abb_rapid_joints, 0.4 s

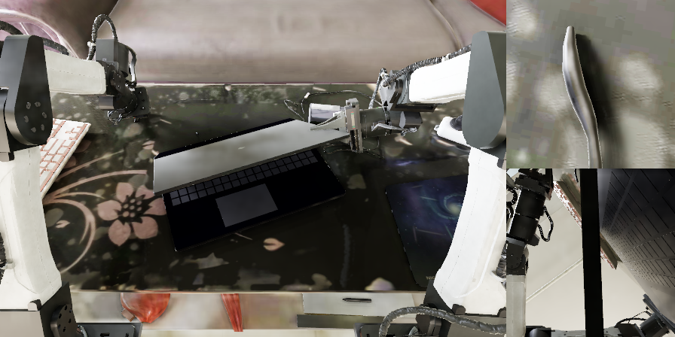R joints -3 122 78 -42 -74 36, 394 -142 95, 8 96 -27, -54 -19 -82, 6. L joints 0 128 88 -14 -5 -9, 549 301 14, 57 10 -81, 18 -98 1, 33. Camera -81 -12 562, 62 1 -78, 0 -100 -1
T_ROB_R: MoveAbsJ [-3.4,121.6,77.7,-41.9,-73.9,36.1], vmax, fine, tool0;
T_ROB_R: g_MoveTo 6.5;
T_ROB_L: MoveAbsJ [0.3,128.5,88.1,-14.5,-5.1,-8.7], vmax, fine, tool0;
T_ROB_L: g_MoveTo 33.5;

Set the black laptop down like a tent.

T_ROB_R: MoveAbsJ [-3.3,122.0,78.5,-46.1,-76.2,36.7], vmax, fine, tool0;
T_ROB_R: g_MoveTo 0.0;
T_ROB_L: MoveAbsJ [2.0,115.4,77.5,-15.8,1.9,-17.0], vmax, fine, tool0;
T_ROB_L: g_MoveTo 41.9;
